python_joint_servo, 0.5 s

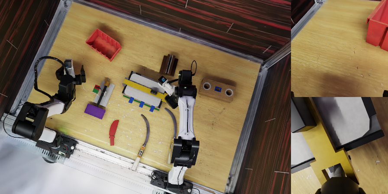R joints 14 115 98 -69 -13 -47, 376 -168 118, 1 24 -97, 88 -46 -11, 38. L joints -1 91 22 41 -20 -6, 373 354 75, 83 32 -45, 33 -94 -6, 94. Camera 69 -144 1469, 20 7 -98, 33 -94 0
right.servo_j([0.244, 1.998, 1.705, -1.202, -0.233, -0.814])
right.gripper.move(0.038)
left.servo_j([-0.024, 1.588, 0.379, 0.714, -0.344, -0.107])
left.gripper.move(0.094)

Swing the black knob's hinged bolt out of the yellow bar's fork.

right.servo_j([-0.028, 1.987, 1.451, -1.005, -0.784, -1.141])
right.gripper.move(0.028)
